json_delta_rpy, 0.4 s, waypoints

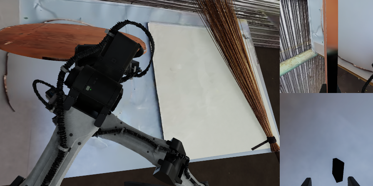R 327 162 38, 25 22 -94, 63 -78 -1, 42. L 410 125 340, 66 6 -75, -75 -4 -66, 7. Camera 147 203 871, 29 -36 -89, -11 -93 34

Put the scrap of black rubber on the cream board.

{"right": {"position": {"x": 9.1, "y": -6.2, "z": -14.9}, "rotation": {"roll": -0.7, "pitch": -0.2, "yaw": -2.0}, "grip": 0.44}, "left": {"grip": 0.00}}
